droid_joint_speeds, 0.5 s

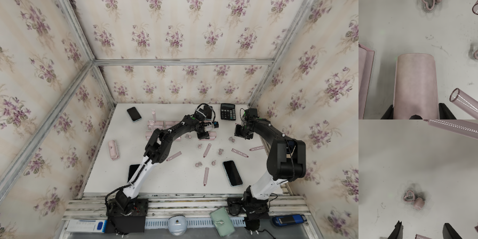R joints -7 98 67 -38 0 10, 381 -342 94, 36 -3 -93, -27 -96 -8, 44. L joints -42 146 126 -40 22 39, 408 -151 54, 10 -60 -80, -99 -8 -7, 46. Camera -133 56 875, 63 -2 -77, -2 -100 1

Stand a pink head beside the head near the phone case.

[-0.15, 0.02, -0.01, -0.13, 0.15, 0.51, 0.54, 0.00, 0.01, 0.01, 0.00, 0.02, 0.01, 0.56]
